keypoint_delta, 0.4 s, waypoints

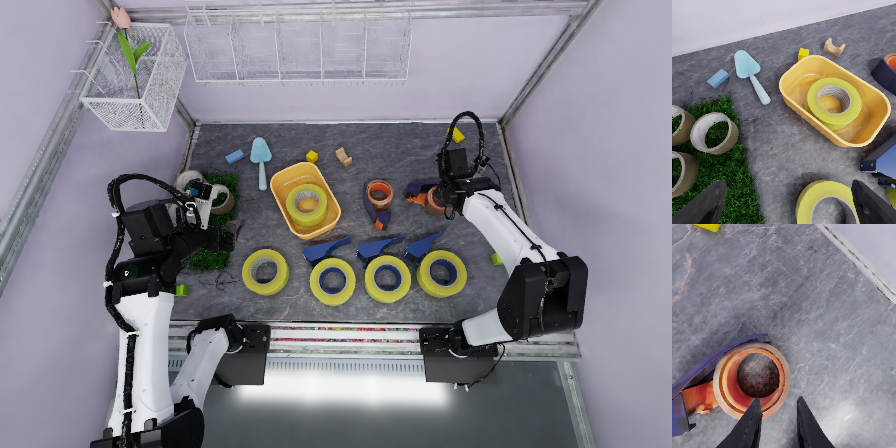R 321 734 381, 38 82 42, 76 -3 -65, 25. L -284 618 270, 27 65 71, 94 -1 -35, 91. Camera 851, -3 93 38, 100 3 0

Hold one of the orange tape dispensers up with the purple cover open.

R527506504441499512451500548 L500500500504500499496499502
